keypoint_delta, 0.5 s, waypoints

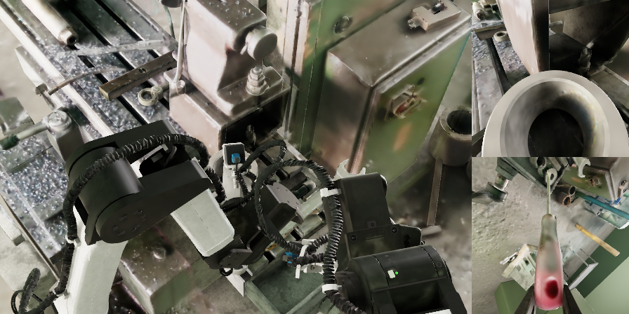R 197 649 307, 42 77 48, 11 -56 82, 26. L -10 860 564, -13 41 90, 99 3 13, 94. Camera 891, 0 81 58, 100 0 0

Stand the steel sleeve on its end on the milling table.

R500500500503485521497514479 L490456475500511492509508499
